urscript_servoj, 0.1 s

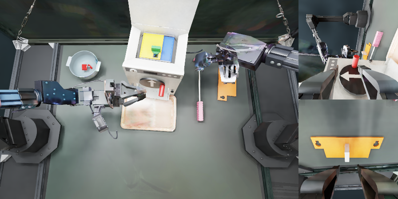R joints -44 4 24 -19 81 -29, 242 -302 81, -5 -42 -91, 99 -10 0, 32. L joints 28 2 53 30 -54 68, 130 30 184, 6 -99 -9, -12 8 -99, 38. Camera -5 0 703, 22 2 -98, 1 -100 -1
servoj([-0.7603, 0.0702, 0.4135, -0.3322, 1.4178, -0.5082]) # right
rq_move(106) # right
servoj([0.4832, 0.0350, 0.9270, 0.5256, -0.9370, 1.1940]) # left
rq_move(80) # left

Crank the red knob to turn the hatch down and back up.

rq_move(101) # right
servoj([0.5189, 0.2257, 0.8745, 0.5357, -1.1480, 1.3605]) # left
rq_move(79) # left
